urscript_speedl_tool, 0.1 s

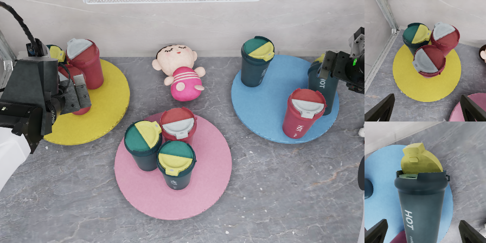R 376 736 554, -15 91 39, 93 26 -25, 93. L -289 631 453, -18 67 72, 97 -1 25, 93. Camera 866, -2 86 51, 100 2 0

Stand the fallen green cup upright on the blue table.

speedl(in_tool([0.022, -0.008, 0.116, -0.03, 0.14, 0.00]), a=5) # right
rq_move(0) # right
speedl(in_tool([0.000, 0.000, 0.000, 0.00, 0.00, 0.00]), a=5) # left
rq_move(0) # left
